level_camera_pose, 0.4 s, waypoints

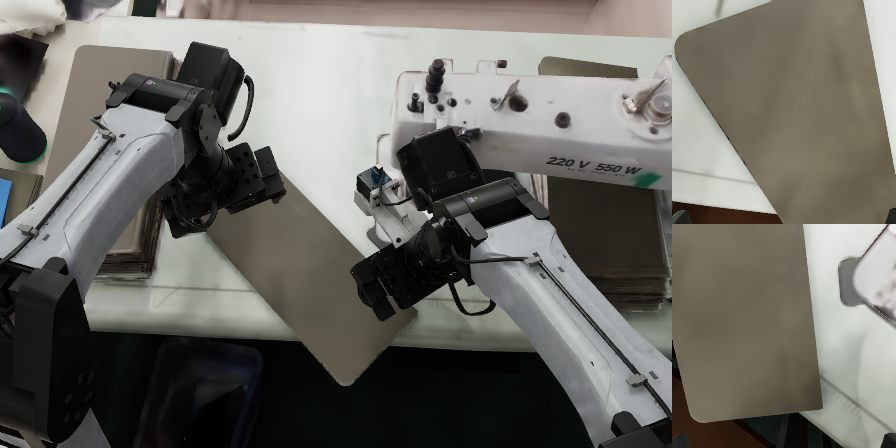R 74 713 262, -26 96 14, 82 14 56, 95. L -123 714 350, 15 99 8, 93 -17 34, 95. Camera 822, 0 91 42, 100 0 0
R518678316474596514582514556095 L469678337515599508593483534095

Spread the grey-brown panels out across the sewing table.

R517682315473596511581516556095 L470682336515599504592485535095
